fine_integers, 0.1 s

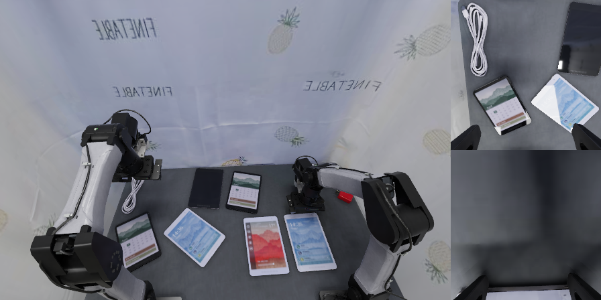R 307 -233 13, 0 0 -100, -1 -100 0, 81. L 329 322 249, 23 1 -97, 1 -100 0, 92. Camera -76 54 812, 67 0 -74, -3 -100 -3
30713,-23349,1311,31367,-88,15,8061,32897,32242,24921,-31158,-83,-3586,9200

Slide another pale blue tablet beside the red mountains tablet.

30372,-23382,1311,31325,-252,-165,8114,33008,31467,24610,-31097,1032,-3275,9200
